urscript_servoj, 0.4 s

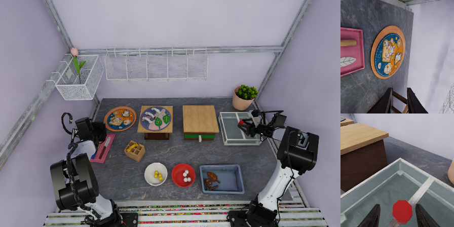R joints -26 119 69 -1 -63 -45, 469 -369 88, 66 67 -36, 70 -71 -4, 50. L joints 21 92 51 6 18 -79, 433 415 141, 84 0 -55, 55 1 84, 22. Camera -113 52 887, 64 0 -77, -2 -100 -1
servoj([-0.4604, 2.0748, 1.2122, -0.0135, -1.0961, -0.7868]) # right
rq_move(117) # right
servoj([0.3714, 1.5986, 0.8900, 0.0992, 0.3152, -1.3765]) # left
rq_move(194) # left

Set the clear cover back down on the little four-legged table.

servoj([-0.4491, 2.0875, 1.2044, 0.0484, -1.0592, -0.7627]) # right
rq_move(193) # left
